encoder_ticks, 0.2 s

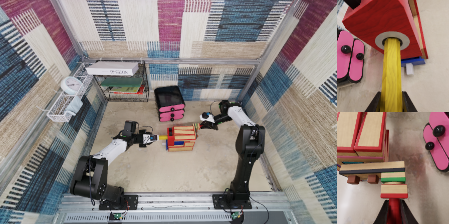R joints -1 122 102 -72 -51 -96, 407 -183 123, -3 77 -63, 100 6 3, 17. L joints -11 85 46 -11 41 75, 328 129 111, 35 -74 -57, -88 -5 -48, 25. Camera -105 47 911, 63 -1 -78, -1 -100 1
2039,3434,3210,1225,1471,951,17,1928,3011,2570,1923,2514,2898,25

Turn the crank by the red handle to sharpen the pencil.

2045,3452,3126,1319,1459,960,0,1930,3012,2571,1920,2521,2903,0
